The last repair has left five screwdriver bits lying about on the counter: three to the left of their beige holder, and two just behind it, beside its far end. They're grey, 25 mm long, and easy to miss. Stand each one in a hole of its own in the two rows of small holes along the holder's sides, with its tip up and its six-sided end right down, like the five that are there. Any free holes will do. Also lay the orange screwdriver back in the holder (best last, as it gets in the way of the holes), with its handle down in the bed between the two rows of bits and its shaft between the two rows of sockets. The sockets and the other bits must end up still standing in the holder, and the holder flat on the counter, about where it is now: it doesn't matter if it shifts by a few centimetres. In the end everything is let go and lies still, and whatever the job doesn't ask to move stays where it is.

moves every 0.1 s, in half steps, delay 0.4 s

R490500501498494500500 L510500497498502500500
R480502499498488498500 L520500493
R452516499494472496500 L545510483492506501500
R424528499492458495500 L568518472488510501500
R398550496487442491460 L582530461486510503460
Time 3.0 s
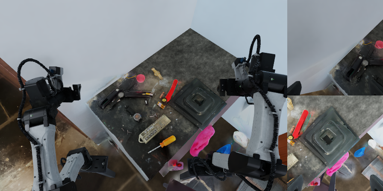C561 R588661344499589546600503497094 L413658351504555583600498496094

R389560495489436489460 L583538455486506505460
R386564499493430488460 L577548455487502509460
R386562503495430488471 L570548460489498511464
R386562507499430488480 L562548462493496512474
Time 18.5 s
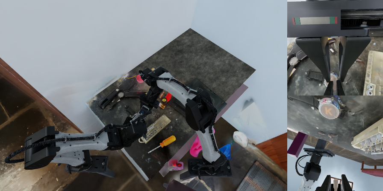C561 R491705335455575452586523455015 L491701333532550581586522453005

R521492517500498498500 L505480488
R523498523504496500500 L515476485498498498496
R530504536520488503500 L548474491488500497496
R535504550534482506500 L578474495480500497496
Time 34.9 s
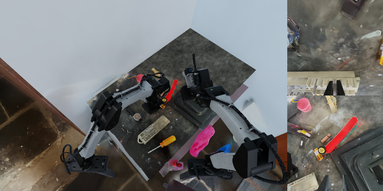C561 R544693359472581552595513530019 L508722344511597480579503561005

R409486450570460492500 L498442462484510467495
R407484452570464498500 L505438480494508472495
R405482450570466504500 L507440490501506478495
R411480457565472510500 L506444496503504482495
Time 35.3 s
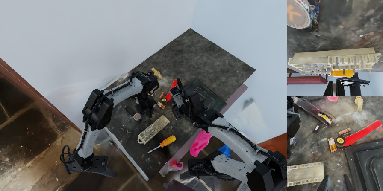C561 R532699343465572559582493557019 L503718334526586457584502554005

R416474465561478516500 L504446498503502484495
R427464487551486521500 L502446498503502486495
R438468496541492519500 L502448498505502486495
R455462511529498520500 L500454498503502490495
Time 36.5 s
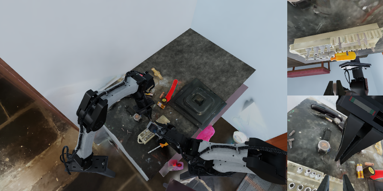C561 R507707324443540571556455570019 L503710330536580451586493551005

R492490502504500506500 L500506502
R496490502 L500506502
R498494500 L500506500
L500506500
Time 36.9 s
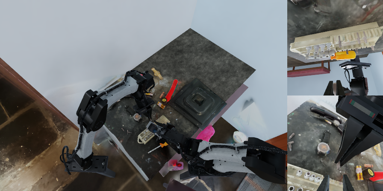C561 R506706324442538572556455569019 L503710331536580451586493551005

L500506500
L500506500
L500506500
R500506506 L500506500
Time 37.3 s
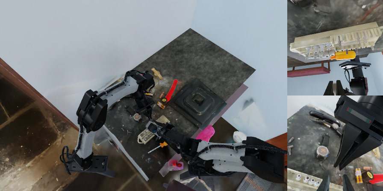C561 R505705324441535573558455568019 L503710331536580452586493551005

R499508512 L500506500
R495510516 L500506500
R493510516 L500506500
R493506518 L500506500
R491502517 L500504500
R489498513 L500504500
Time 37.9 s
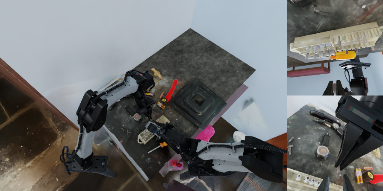C561 R505706324442536573557454568019 L503710331536580452586493551005

R489498511 L500504500
R489496509 L500504500
R490494507 L500504500
R492492504 L500504500
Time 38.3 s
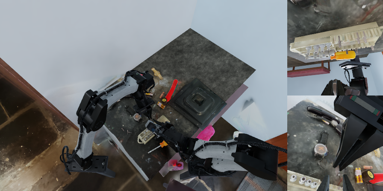C561 R505708327443537574557453567019 L503710331536580452586493551005

R492492504
R492492504
R492492504
R492494502
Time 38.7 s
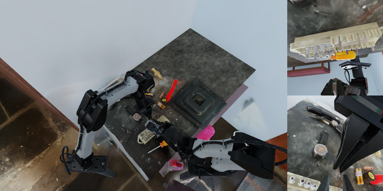C561 R505709327443536574557453567019 L503710331536580451586493551005

R492494502
R494492502
R496494502
R496492502
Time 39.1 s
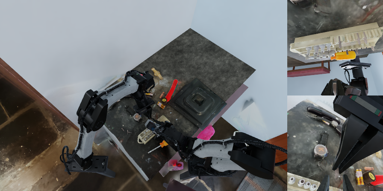C561 R505709328442536573557454568019 L503710331535580451586493551005

R496492502
R496492502
R498494502
hold
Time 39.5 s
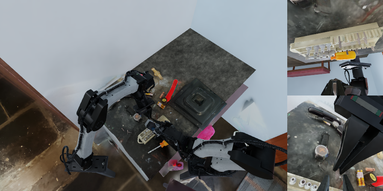C561 R504709328441537572557455569020 L503710331535580451586493551005

hold
hold
R500500500500502500480
R502500502500502500480
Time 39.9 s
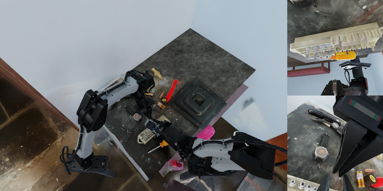C561 R504708328441536572557455569020 L503710331536580451586493551005

R502500502500502500494
hold
L500500500500500500514
L500500502500500500510
L500500500500500500508
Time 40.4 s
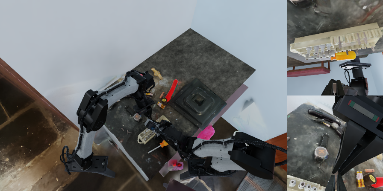C561 R504708328441536573557455569004 L503710331535580451586493551005

hold
hold
hold
hold
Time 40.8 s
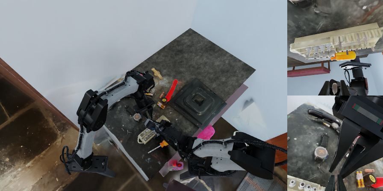C561 R504708328441536573557455569004 L503710331535580451586493551015

hold
R500500498 L500498502
R502498496 L498496504
R504496494 L496494506
R505494492 L495492510
R509492491 L491488515
R509490487 L489482519
R511494483498500496496 L479482519504500502500
R513496481496500492496 L469484516504500506500
R517500481491494485496 L440498506513500517510
R519502479487490477496 L416508499522498527510
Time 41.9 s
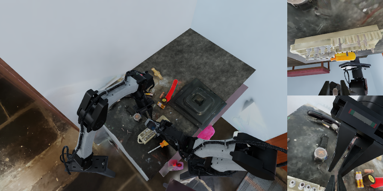C561 R504706328441535573558455568004 L502711332536580451585493552015

R521512477478480467496 L391520487534494534506
R522528473471470458496 L387516493548492533500
R528548472459462450496 L392518501558488532500
R530562464451456447496 L398528510564484532500
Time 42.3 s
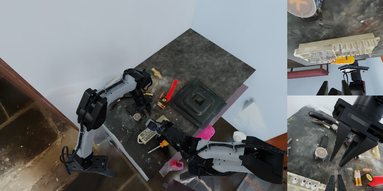C561 R505703326441536572557455569004 L498712334533582453585497553022

R529572454441450454496 L409540514562482530500
R527580446433446458496 L419544517560482526500
R526596442430448468496 L441538522553486519500
R524596438429450478496 L460532527549488513500
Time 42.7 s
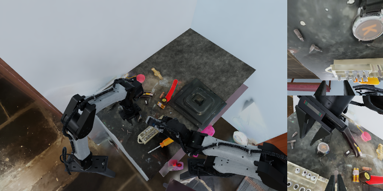C561 R507701327440551562545457578004 L479719327516593466583506555024

R518590437437458490496 L482520531540492505500
R510580441448464497496 L496512532532494502500
R503558448464472502496 L506498532526496498500
R501542458476480503496 L508488530520498497500
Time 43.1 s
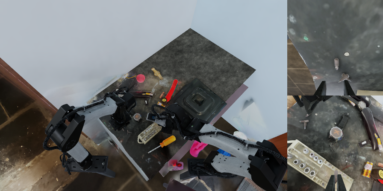C561 R511709327442574535525475594004 L464728323502599485578507562024

R502526464484486503496 L507484524516500497500
R504522468488488503496 L505484518514500497500
R504520472490490501496 L503484516514500499500
R506522474490492501496 L503484516512500499500
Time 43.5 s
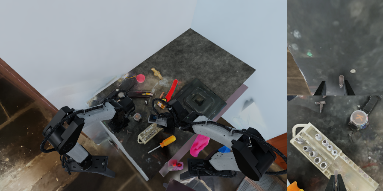C561 R513720323442581512513495599004 L462733324500600495576504565024

R506522474490492499496 L503484512510500499500
R506522474490492499496 L502488508508500499500
R508522475490494499496 L502492506
R507516482492496499496 L502496504
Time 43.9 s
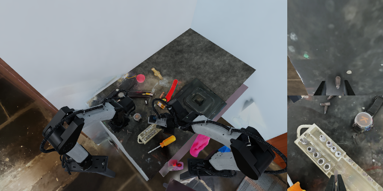C561 R512720322441580509511496599004 L462732325500600497576502565024

R505508490
R502502496
R502502498
R504502498
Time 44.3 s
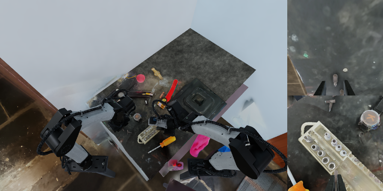C561 R512722320440580505508499600004 L462731327500600501576499565024

R504502498
R504502498
R502502498
R502502498
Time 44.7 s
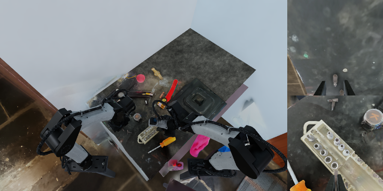C561 R512722319440580504507500600004 L462731327500600501576499565024

R502502498
R502502498
R502502498
R504508498 L502504500
R506512500 L502510500500502498500
R506514500 L502514498
R504510502 L500518496
R500506504 L496522492
R498506504 L493524488
R500506504 L491524489494502502500
R500506504 L491524487492502502500
R502506504 L491524487492502502500
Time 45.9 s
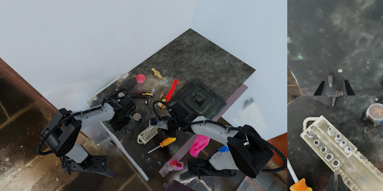C561 R513724318441581503508502600004 L464731328502600504576496565025

R504506504 L489524487492500504500
R504508504 L489524485492500504500
R506508504 L489524485490502505500
R508508503 L489524485490502505500
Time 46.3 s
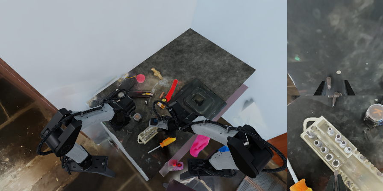C561 R513724318441580503507502600004 L464732328503600505576495565025

R508508503 L487522485490502505500
R508510503 L489518487492500504500
R508510503 L495510490
R508512503 L500504494
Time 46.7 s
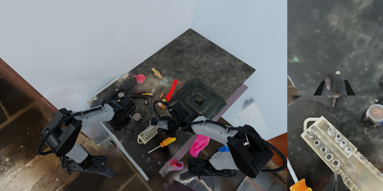C561 R513724318440580502507502600004 L464732329503600505576495565025

R508512503
R506514504
R506514504
R506514504
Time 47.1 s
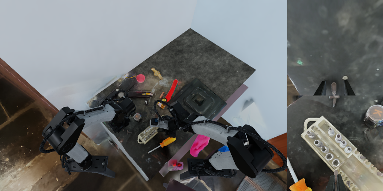C561 R514724319439579502507502600004 L463734327500600502576498565025

R506514504504502496497
R506514502504502496497
R508512501502502494497
R508512499500502494497
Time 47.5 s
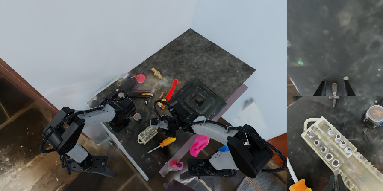C561 R513724319439579502507502600004 L462735327500600502576499565025

R504504502
R504504502
R504504502
R504502500
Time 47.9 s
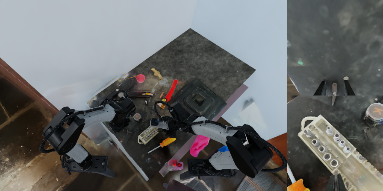C561 R514725319439579503507501600004 L462735327500600502576499565025

R502502500
R502502500500500494497
R500502502499500490497
R500502504501502484497
R500502504501502480497
R500502502500502476497
R500502502498502476497
R500502502497504478497
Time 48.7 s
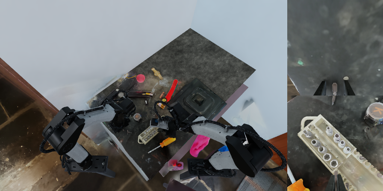C561 R514725319440580503507501600004 L462735327500600502576499565025

R500502500497504480497 L500502500
R502500498497504486497
R502500500497504490497
R502498498498504494514 L500502498500502500475
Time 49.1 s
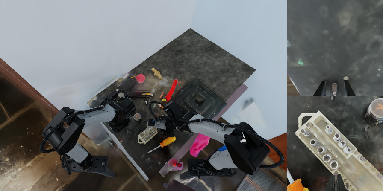C561 R513726319448585503506500600004 L462735327500600502576499565025

R502498498498504496507 L500502500500500500475
R502498498498504496505 L502498502500500498490
R492490499 L502498502500500498495
R492490497 L502498502502500498495
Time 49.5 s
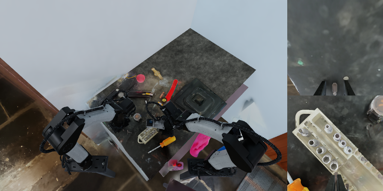C561 R513726319453588503506499600004 L462735327500600501576499565017

R492490497 L502498502502500498495
R492490497
R490490499
R490490501
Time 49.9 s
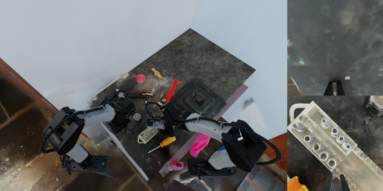C561 R515727320457590505508499600011 L462735326500600501576499564005

R490488501500498506500 L502494502
R490484503500498506500 L502488502
R492476502500498506500 L502482502
R492468504502498508500 L502474502
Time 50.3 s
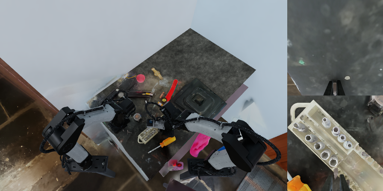C561 R515727319458590504509500600011 L462735326500600501576499564005

R494462504502498508500 L500466502
R494456504502498508500 L500458504
R492444506507500510500 L502448506502500498495
R491440509511500511500 L506440508500498496495
